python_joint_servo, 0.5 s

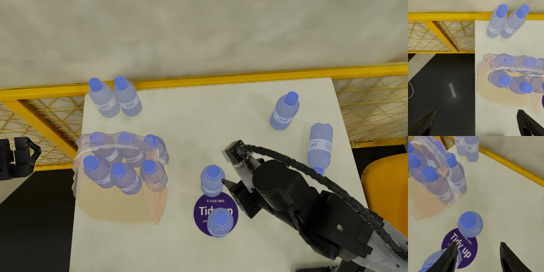R joints 51 65 54 -31 8 8, 233 -65 207, 57 46 -68, 63 -78 0, 51. L joints 13 76 97 -83 7 11, 277 353 309, 48 -1 -88, 0 -100 2, 93. Camera 68 14 821, 39 -3 -92, -7 -100 0
right.servo_j([0.882, 1.141, 0.937, -0.548, 0.144, 0.139])
right.gripper.move(0.051)
left.servo_j([0.229, 1.334, 1.691, -1.440, 0.124, 0.195])
left.gripper.move(0.093)

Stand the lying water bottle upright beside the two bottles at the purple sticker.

right.servo_j([0.839, 0.946, 0.781, -0.690, 0.371, 0.395])
right.gripper.move(0.052)
